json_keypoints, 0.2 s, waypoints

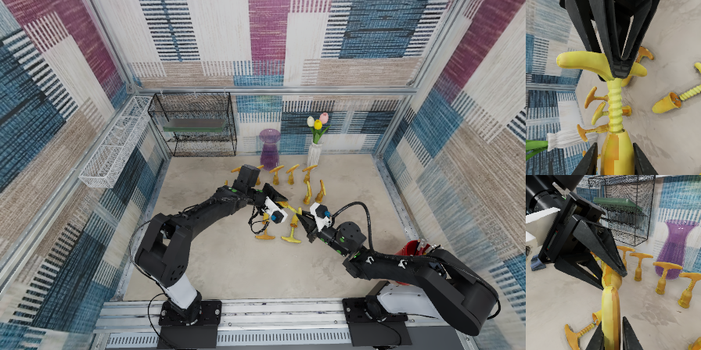R 272 -70 186, 70 72 -5, 72 -70 0, 12. L 321 -15 185, 13 -84 -52, -44 42 -79, 28. Camera -113 60 883, 63 0 -78, -1 -100 -1
{"right": {"points": [188.0, -156.2, 192.0, 259.9, -58.8, 186.2, 283.1, -81.4, 186.1]}, "left": {"points": [305.0, 85.9, 247.9, 310.2, -4.8, 165.8, 331.4, -25.3, 204.1]}}

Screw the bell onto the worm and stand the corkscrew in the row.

{"right": {"points": [188.3, -156.5, 192.9, 262.0, -60.9, 187.5, 282.8, -81.4, 187.5]}, "left": {"points": [315.2, 87.2, 238.2, 317.4, -23.1, 190.1, 327.9, -28.2, 206.4]}}
